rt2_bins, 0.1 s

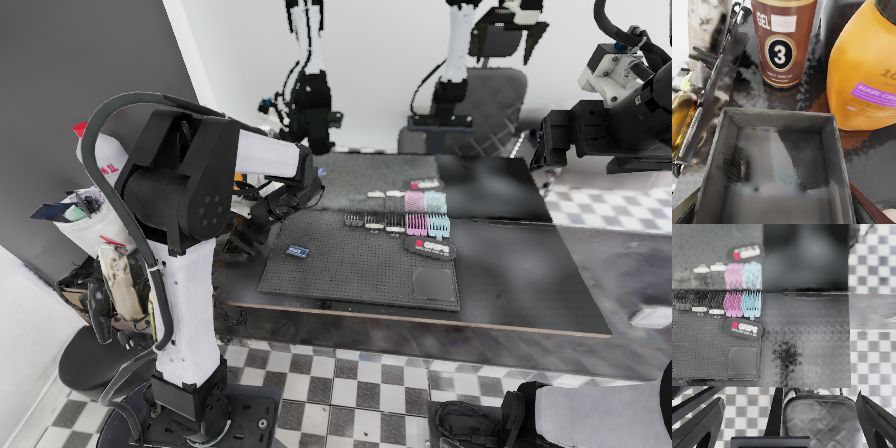R 275 -277 307, 47 -1 -88, -2 -100 0, 92. L 326 277 82, -1 81 -58, 100 2 1, 82. Camera -79 -4 559, 68 10 -73, 9 -99 -5

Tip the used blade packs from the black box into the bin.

0 128 128 128 128 128 128 0 128 128 128 128 128 128 65
